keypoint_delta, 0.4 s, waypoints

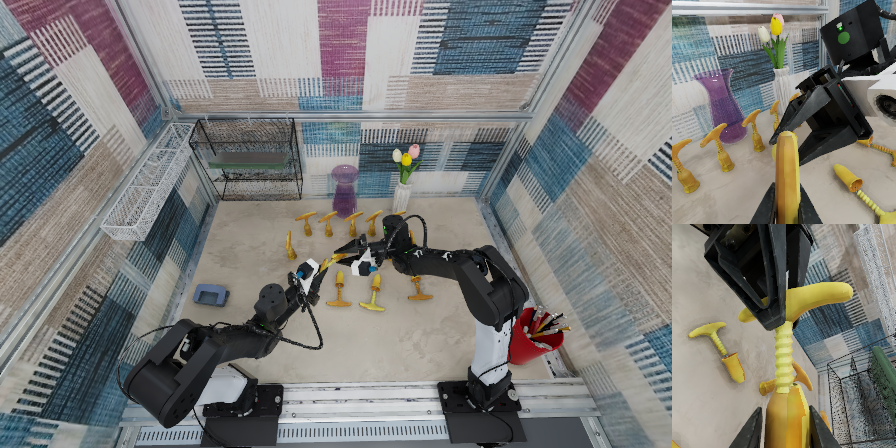R 3 718 455, -98 17 -6, -18 -82 54, 29. L -42 700 404, 65 3 76, 75 12 -65, 12. Camera 883, -1 78 63, 100 1 0

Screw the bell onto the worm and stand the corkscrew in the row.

R504504503503506483498482503 L501498501493496506512499490
